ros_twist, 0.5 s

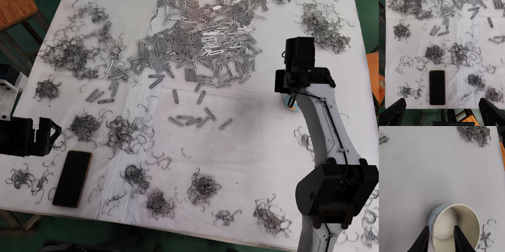R 596 -278 102, 51 -33 -79, -7 -93 35, 33. L 276 331 299, 45 1 -89, 0 -100 -1, 95. Camera 151 2 761, 35 4 -93, 14 -99 1

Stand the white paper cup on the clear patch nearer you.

right_twist: {linear: {x: 0.000, y: -0.001, z: -0.001}, angular: {x: 0.00, y: 0.00, z: 0.00}}
right_gripper: {position: 0.032}
left_twist: {linear: {x: 0.000, y: 0.000, z: 0.000}, angular: {x: 0.00, y: 0.00, z: 0.00}}
left_gripper: {position: 0.095}
